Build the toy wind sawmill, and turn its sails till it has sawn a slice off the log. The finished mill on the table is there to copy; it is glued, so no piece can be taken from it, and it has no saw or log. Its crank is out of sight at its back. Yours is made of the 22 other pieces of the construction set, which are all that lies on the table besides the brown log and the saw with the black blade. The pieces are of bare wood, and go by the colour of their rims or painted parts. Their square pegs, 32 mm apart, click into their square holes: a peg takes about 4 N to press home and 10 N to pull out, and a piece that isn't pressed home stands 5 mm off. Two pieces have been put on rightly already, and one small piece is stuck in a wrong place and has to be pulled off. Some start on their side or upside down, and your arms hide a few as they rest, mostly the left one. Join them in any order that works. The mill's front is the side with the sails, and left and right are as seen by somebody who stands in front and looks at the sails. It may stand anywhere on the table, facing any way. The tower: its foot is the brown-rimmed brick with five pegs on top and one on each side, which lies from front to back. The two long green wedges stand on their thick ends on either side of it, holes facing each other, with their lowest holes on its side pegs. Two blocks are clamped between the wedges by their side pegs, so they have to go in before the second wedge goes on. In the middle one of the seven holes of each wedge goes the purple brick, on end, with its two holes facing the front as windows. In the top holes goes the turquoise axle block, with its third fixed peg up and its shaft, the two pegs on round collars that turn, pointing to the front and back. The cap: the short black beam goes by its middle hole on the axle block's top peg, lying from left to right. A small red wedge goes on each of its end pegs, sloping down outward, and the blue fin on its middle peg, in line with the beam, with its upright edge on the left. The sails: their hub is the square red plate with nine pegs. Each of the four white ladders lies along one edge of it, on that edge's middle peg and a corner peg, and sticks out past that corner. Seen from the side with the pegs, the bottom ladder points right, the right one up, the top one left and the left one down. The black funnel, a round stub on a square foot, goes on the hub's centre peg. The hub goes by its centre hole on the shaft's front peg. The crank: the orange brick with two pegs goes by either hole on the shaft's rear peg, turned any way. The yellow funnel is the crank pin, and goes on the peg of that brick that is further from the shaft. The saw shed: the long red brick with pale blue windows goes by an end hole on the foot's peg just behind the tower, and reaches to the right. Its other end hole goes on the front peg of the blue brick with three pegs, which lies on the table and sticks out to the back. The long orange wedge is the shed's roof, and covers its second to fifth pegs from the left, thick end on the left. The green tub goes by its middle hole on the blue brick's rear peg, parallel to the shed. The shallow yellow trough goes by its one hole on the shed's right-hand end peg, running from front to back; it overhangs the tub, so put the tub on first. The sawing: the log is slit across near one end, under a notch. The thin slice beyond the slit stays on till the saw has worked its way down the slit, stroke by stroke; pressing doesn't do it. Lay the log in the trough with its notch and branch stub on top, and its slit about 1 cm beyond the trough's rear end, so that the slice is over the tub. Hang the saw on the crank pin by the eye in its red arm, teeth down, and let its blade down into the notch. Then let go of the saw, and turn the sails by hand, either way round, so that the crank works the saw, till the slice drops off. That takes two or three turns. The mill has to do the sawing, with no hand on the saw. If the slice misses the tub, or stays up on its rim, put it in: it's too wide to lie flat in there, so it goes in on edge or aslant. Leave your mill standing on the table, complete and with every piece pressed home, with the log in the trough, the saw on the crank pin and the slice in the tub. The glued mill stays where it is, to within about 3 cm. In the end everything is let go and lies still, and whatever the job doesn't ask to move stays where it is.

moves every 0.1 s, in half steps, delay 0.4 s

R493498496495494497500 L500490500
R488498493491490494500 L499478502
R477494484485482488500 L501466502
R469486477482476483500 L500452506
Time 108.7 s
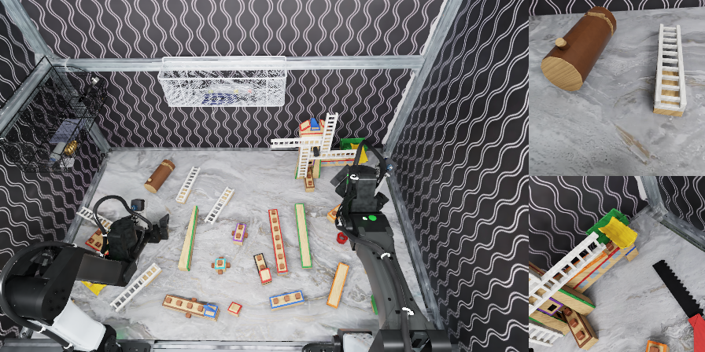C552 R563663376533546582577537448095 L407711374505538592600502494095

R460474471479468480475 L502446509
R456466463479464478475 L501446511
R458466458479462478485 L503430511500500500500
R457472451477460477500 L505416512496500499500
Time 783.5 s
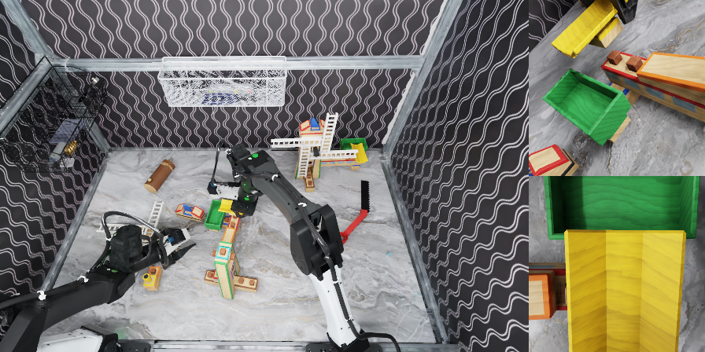C552 R479700370474596505518499598043 L443701349570539560547538420046

hold
hold
hold
R500506500
R498512501501498502490
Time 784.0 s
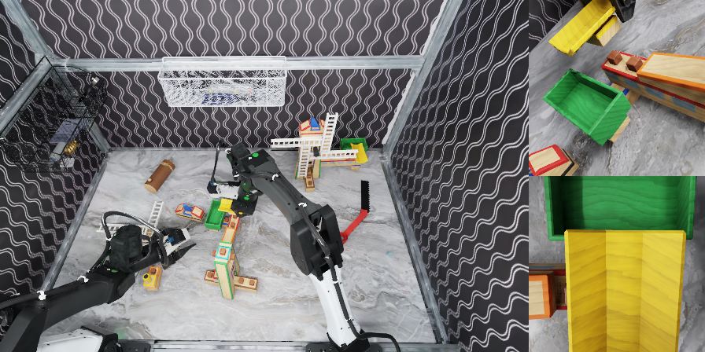C552 R479699371473596506518499598043 L443701349570539560547538420046

R498512501
R498518499
R498518499
R498520499
R499520498
R499516498
R499512498
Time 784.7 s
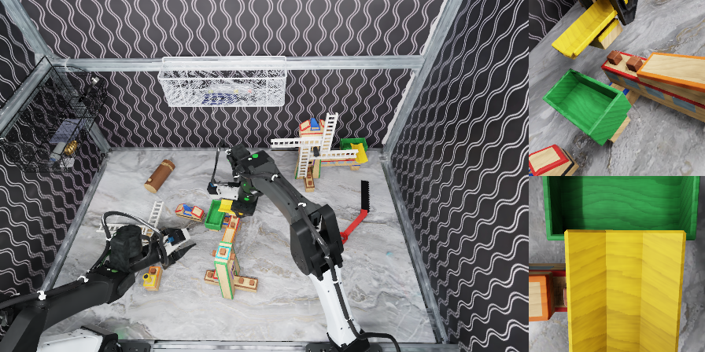C552 R479701370474596506517499598043 L443701349570539560547538420046

R498506499
hold
hold
hold
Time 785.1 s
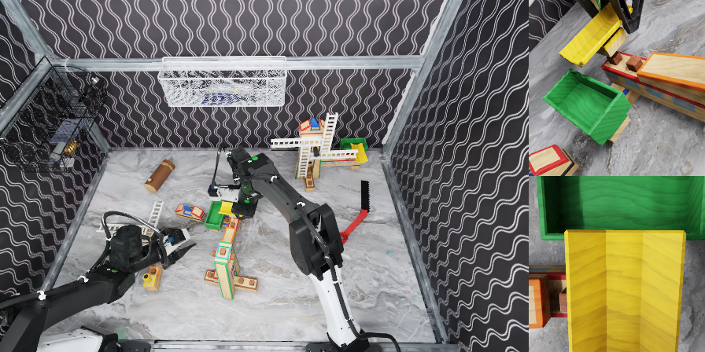C552 R479703370474596505517499598043 L443701349570539560547538420046

hold
hold
R498494499
R498490499
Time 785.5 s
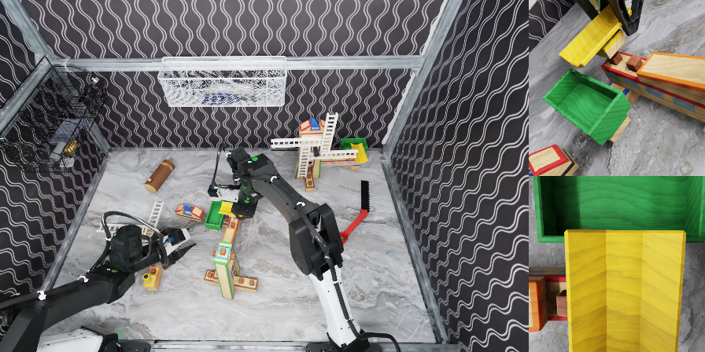C552 R479704371474596506517499598043 L443701349570539560547538420046

R498490499
R498490499
R500490500
R500490500
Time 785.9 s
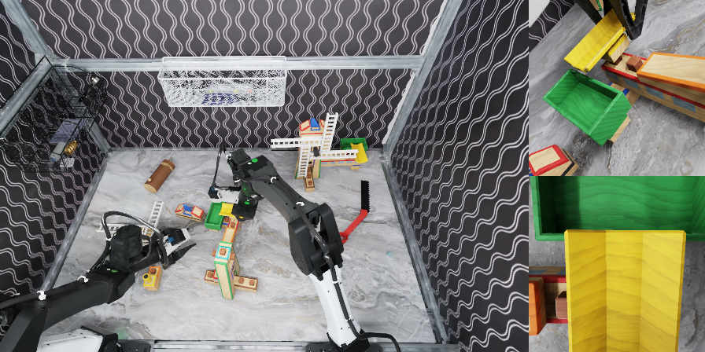C552 R479705370474596505517499599043 L443701349570539560547538420046

R500490500
R500492500
hold
hold
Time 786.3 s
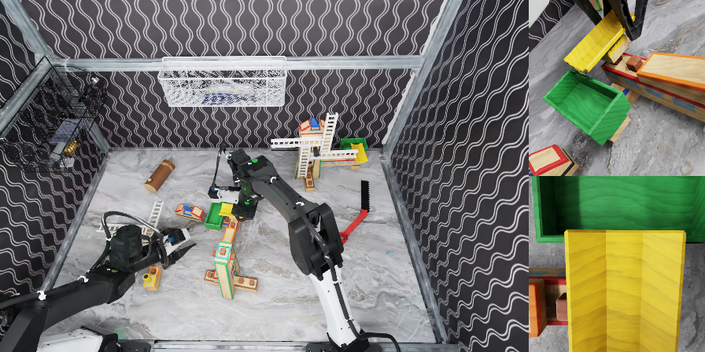C552 R479705370473596505517500599043 L443701349570539560547538420046

hold
hold
R500504500
R499504502
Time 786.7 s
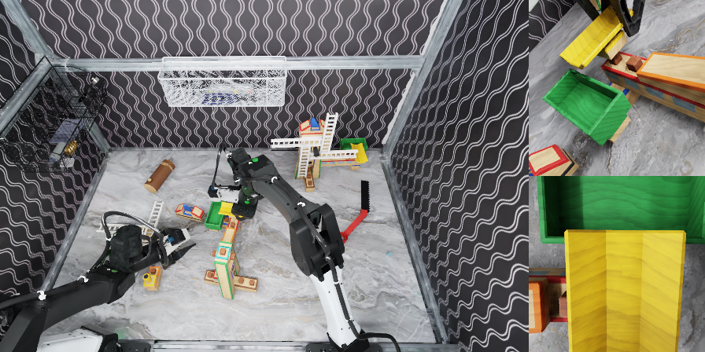C552 R479704370473596506517499599043 L443701349570539560547538420046

R499506502
R501506502
R499508502
R499510502
R499512502
R499512502
R499514502
R502516501
R502516501
R502516501
R499514502
R499514502
R499514502
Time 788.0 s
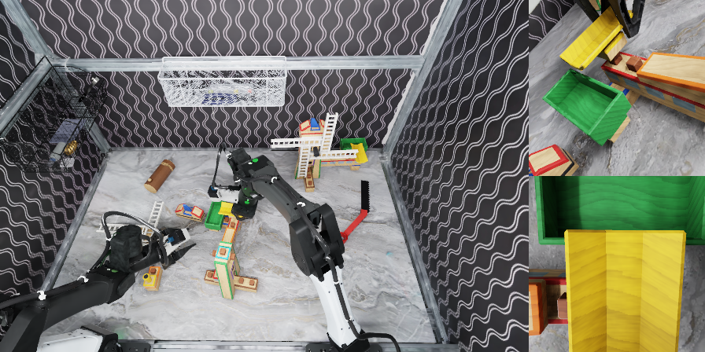C552 R479704370473596506517499599043 L443701349570539560547538420046

R499514502
R499516502
R499518502
R500520500
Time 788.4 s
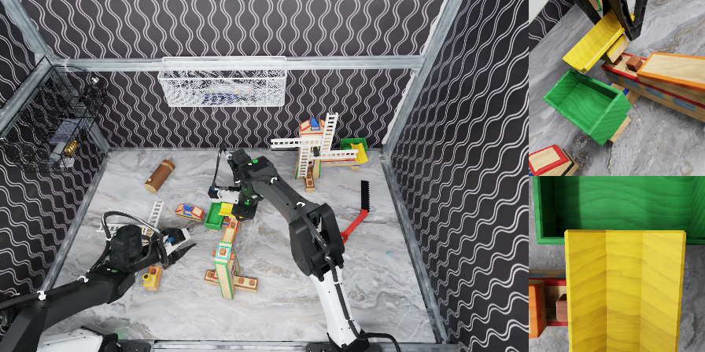C552 R479705370473596506517499599043 L443701349570539560547538420046

R499520502
R499518502
R500516500
R500516500
